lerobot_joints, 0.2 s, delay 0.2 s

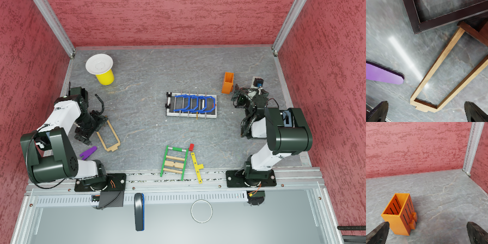R joints -2 88 14 65 2 5, 377 -326 125, 98 -8 -17, -9 -99 -7, 99. L joints 10 76 44 -58 1 -51, 195 336 60, 0 -1 -100, 88 -48 1, 93. Camera -195 -17 917, 46 -2 -89, -3 -100 0
{"right_j1.pos": -2.3, "right_j2.pos": 88.5, "right_j3.pos": 14.3, "right_j4.pos": 65.0, "right_j5.pos": 1.9, "right_j6.pos": 4.9, "right_grip.pos": 100, "left_j1.pos": 10.3, "left_j2.pos": 75.8, "left_j3.pos": 44.1, "left_j4.pos": -57.6, "left_j5.pos": 1.4, "left_j6.pos": -50.8, "left_grip.pos": 93}

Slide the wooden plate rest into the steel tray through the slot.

{"right_j1.pos": -2.3, "right_j2.pos": 88.5, "right_j3.pos": 14.3, "right_j4.pos": 65.0, "right_j5.pos": 1.9, "right_j6.pos": 4.9, "right_grip.pos": 100, "left_j1.pos": 5.3, "left_j2.pos": 79.7, "left_j3.pos": 49.3, "left_j4.pos": -58.8, "left_j5.pos": -0.2, "left_j6.pos": -35.0, "left_grip.pos": 94}
